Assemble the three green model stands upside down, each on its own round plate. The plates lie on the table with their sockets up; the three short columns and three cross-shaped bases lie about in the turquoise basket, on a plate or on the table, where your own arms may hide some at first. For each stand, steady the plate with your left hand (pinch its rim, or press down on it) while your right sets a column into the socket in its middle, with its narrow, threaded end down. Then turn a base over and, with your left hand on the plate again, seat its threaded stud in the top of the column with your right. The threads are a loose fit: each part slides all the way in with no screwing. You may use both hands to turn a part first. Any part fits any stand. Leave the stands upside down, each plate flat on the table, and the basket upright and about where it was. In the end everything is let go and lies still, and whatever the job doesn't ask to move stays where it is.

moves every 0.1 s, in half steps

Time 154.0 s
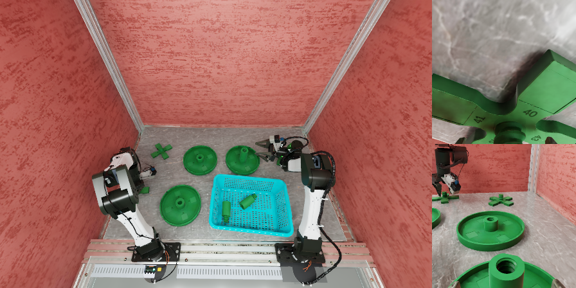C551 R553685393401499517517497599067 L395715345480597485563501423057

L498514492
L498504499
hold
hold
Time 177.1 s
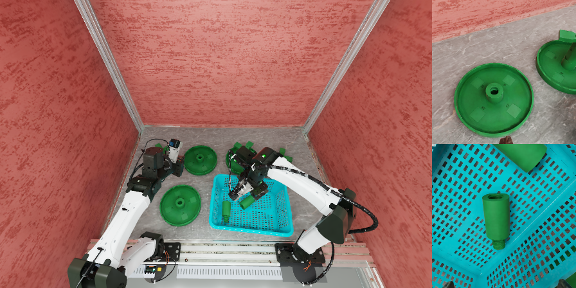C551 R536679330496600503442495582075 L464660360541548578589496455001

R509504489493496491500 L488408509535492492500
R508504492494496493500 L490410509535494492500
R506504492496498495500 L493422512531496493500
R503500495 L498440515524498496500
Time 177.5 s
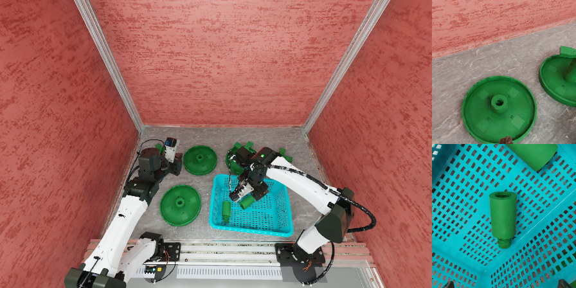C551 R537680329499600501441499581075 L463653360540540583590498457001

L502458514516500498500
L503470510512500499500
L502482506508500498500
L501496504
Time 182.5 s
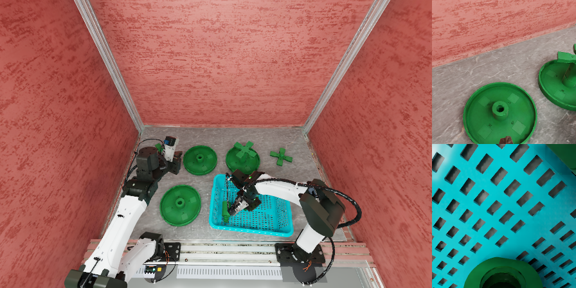C551 R538716327502600499441502580040 L462653360542539582589500454001

R485416500505518509490 L479564437470546519500
R460388507515536523490 L474562422466554513500
R432356502522552542490 L471562417466552499500
R415342492526562555490 L474568414467550486500
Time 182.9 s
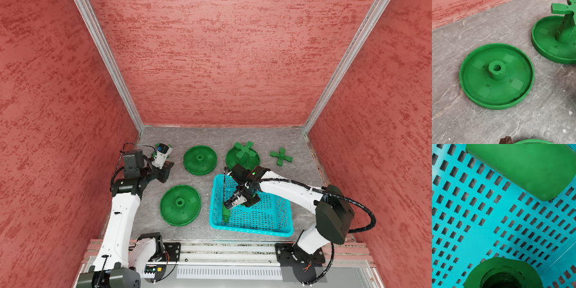C551 R533703328495600505450493586040 L453662353548554569583498444001

R410344489526568565490 L484582413467542472500
R409348492525574570490 L491586415471536462500
R398360505526578574490 L497596412471526454500
R384366522531580576490 L493598413472516450500
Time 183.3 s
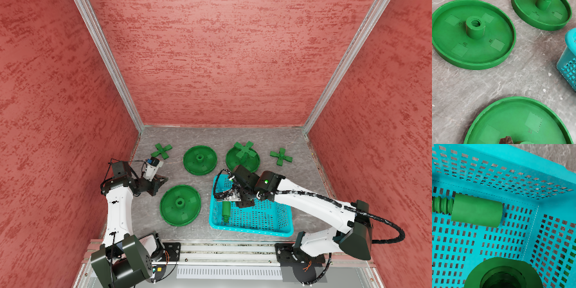C551 R518680323469591526487469594040 L445680340563558552575473439001

R372380525534582580490 L485592417473510454500
R366388526535582582490 L479584425472508460500
R363400529531584583490 L474572426475512463500
R362410534527584584490 L473566424476518467500
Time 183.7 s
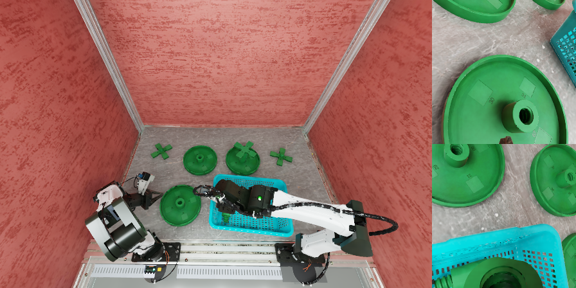C551 R499671321457575550527458587040 L436696330573554543568449448001

R364426541523586583490 L477556425478520467500
R369430544523588583490 L485546430485522467500
R371446552523588585490 L494534450492516471500
R374462555523590583490 L502526470496510476500
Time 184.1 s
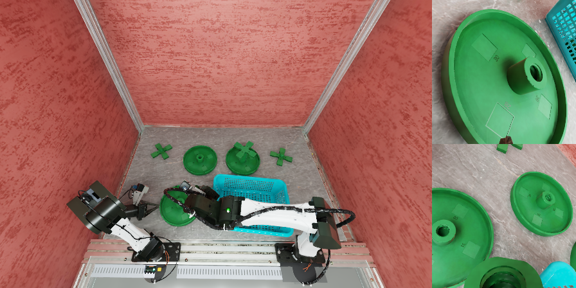C551 R478669324461558572567464565040 L432708322581547535558436450001

R384492561525588584490 L512516484497508482500
R388512562529586583490 L516514491498506484500
R406536549529572575490 L519508493496504486500
R413546536529560567490 L521506492496502486500
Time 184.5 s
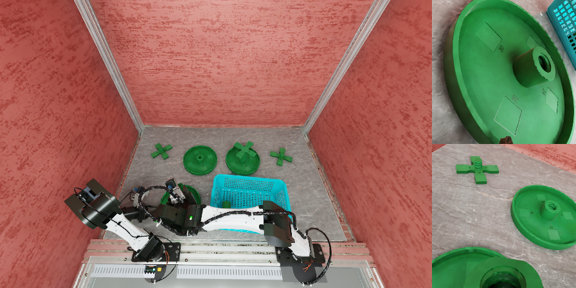C551 R460678331475543587591479536040 L431712321583545533556435449001

R448540523523540552490 L523500492496502486500
R471528514517526539490 L521498494494502485500
R494506510514518527490 L519498493494502485500
R498498509512514522490 L519500493494502485500
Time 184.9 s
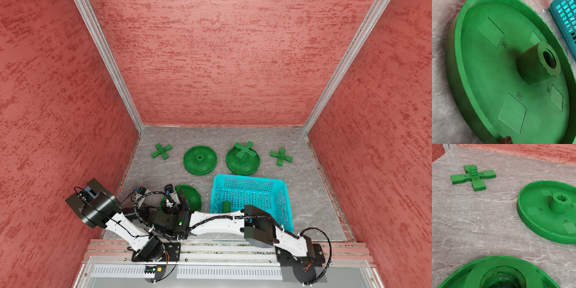C551 R454687333482534592597491522040 L432714321583546533556436448001

R498504507510510514490 L518504491494502485500
R498510507507506511490 L516508489494502487500
R500514508507506509490 L517506487494502487500
R501514512507506509490 L517504487494502485500
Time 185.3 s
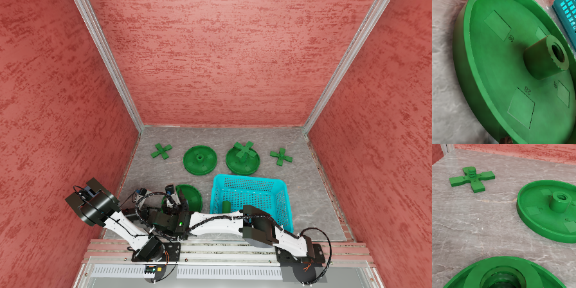C551 R454689333482533593597493521040 L432716321583546533556436448001

R499512513507506509490 L519500486494502485500
R499512513506506507490 L519500486493502483500
R499514513506506507490 L519500485491502484500
R501514512505506505490 L519502485492502486500
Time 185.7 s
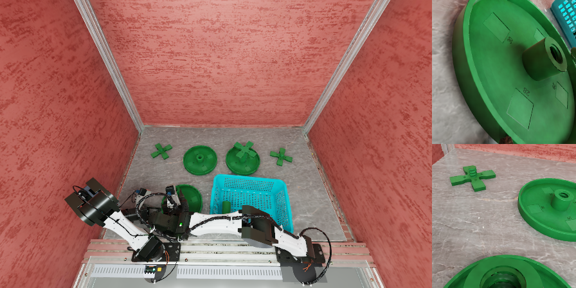C551 R453691333482532593598494521040 L432716321583544534556436448001

R501510512505506505490 L519502485492502486500
R501506512505506505490 L519502485491504488500
R501504512505506505490 L519502485490504486500
R501502510506506507490 L519502485490504486500
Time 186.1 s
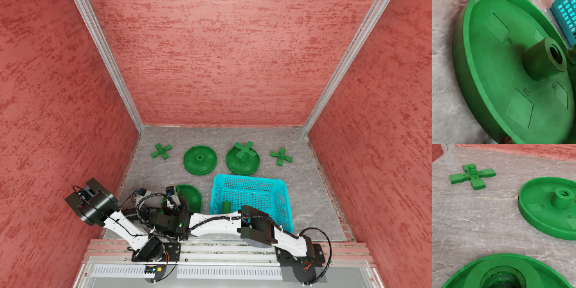C551 R453691333482533593597493521040 L432716321583544534556436448001

R501502510506506507490 L519504485491502488500
R500500508505506505490 L519504485491502488500
R502500508505504503490 L519502485491502488500
R504498505 L517502485492502488500
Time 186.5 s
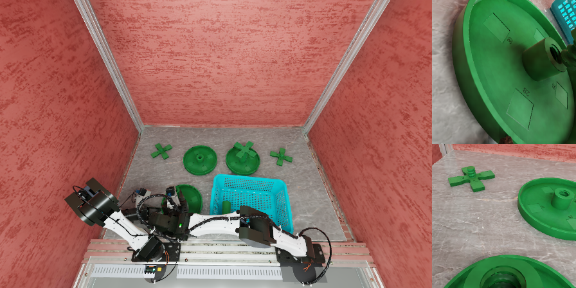C551 R453692334483530594598495520040 L432716321583544534556435448001

R503496503 L517504485492502488500
R503494503 L517504485492504488500
R501494504 L519502485492504488500
R501496502 L519502485491504488500
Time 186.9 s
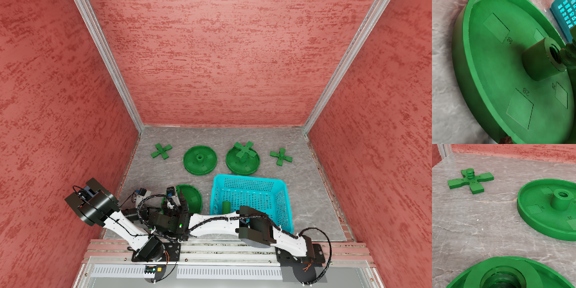C551 R453692334483529594598496519040 L432716321583544534556436448001

R501496502 L519504485490504486500
L519504485490504486500
L517504485491502488500
R500496500 L519504485491502488500
L519504485491502488500
L517504485491502488500
L515504486491502488500
L517504485491502488500
L519504485491504488500
L519504485491504488500
L517504485491502488500
L517504485491502488500
L519504485491502488500
R504500501 L519504485491504488500
R509504504499500498490 L517504485491502488500
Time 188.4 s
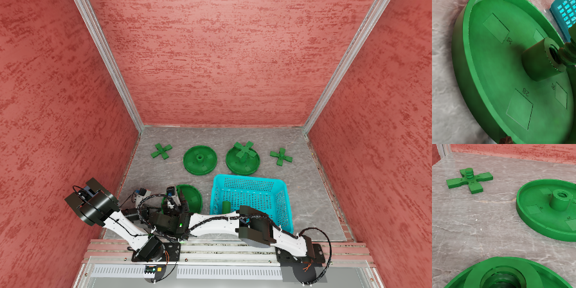C551 R454693334484530594598494519040 L432716321583544534556435448001

R512502505 L517504485491502488500
R510494506498500501490 L519504485491502488500
R509492502 L519504485491504488500
R506490500 L517504485491502488500
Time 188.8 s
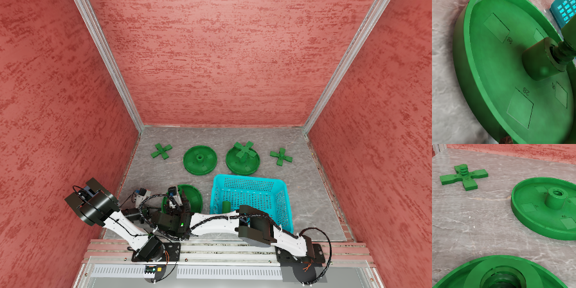C551 R455694335485530594598492518040 L432716321583544534556435448001

R504492499497498505490 L517504485491502488500
R500492500498498507490 L517504485491502488500
R499498496497498505490 L517504485491504488500
R498504494 L517504485491504488500
